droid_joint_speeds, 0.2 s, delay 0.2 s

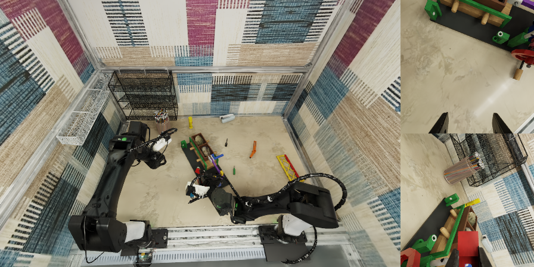R joints 76 92 35 45 47 -52, 223 49 177, 88 46 -16, 35 -37 86, 20. L joints -5 76 78 -73 19 35, 274 228 231, 28 -34 -90, -70 -72 5, 45. Camera -111 61 889, 62 -2 -78, -3 -100 0

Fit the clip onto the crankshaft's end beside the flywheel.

[0.02, 0.00, -0.01, 0.03, 0.04, -0.03, 0.85, -0.03, 0.21, -0.01, -0.11, 0.41, -0.29, 0.52]
